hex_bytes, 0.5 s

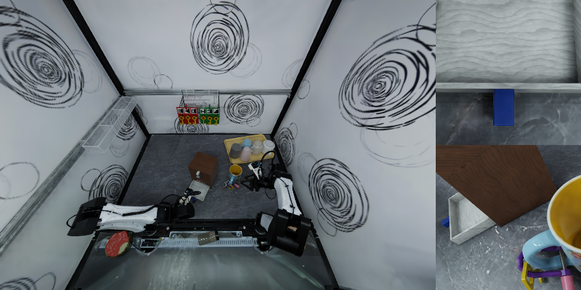R 160 718 334, -83 47 31, 54 49 69, 60. L -164 836 239, 25 79 56, 92 -1 -39, 9. Camera 892, 1 77 64, 100 -1 0

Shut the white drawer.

8008008008008008005E1801802816800800800EC6
